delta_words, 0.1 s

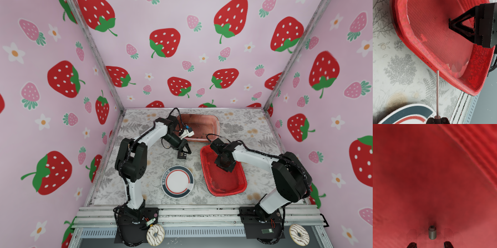R 212 840 360, 7 99 12, 84 1 -55, 22. L 14 744 407, 71 64 -29, 45 -73 -51, 4. Camera 878, 0 77 63, 100 0 0

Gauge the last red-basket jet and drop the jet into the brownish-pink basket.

R down 3 away 3 cw 1 open 1 L right 0 tipaway 0 close 4
